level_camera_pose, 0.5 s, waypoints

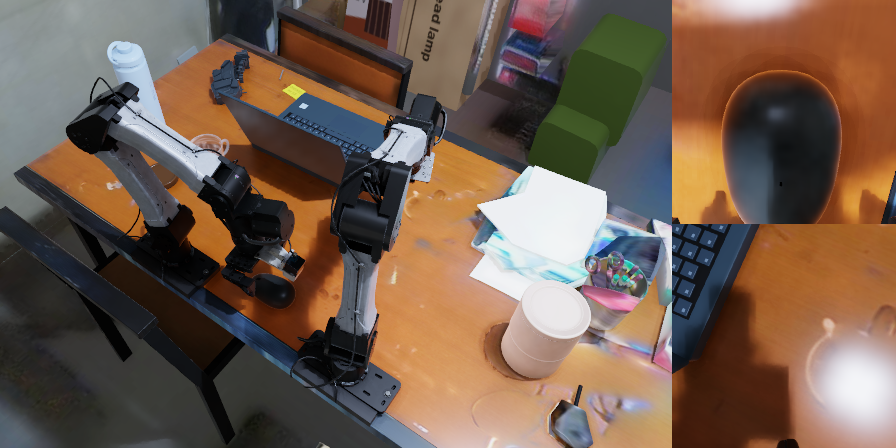R 147 878 861, 1 88 48, 98 9 -19, 0. L -152 956 648, 16 98 -8, -49 0 -87, 93. Camera 1014, 0 77 63, 100 0 0
R537720465501588548598509481000 L462739412516598492451500413093

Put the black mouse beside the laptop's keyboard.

L466748410522597488449501414094
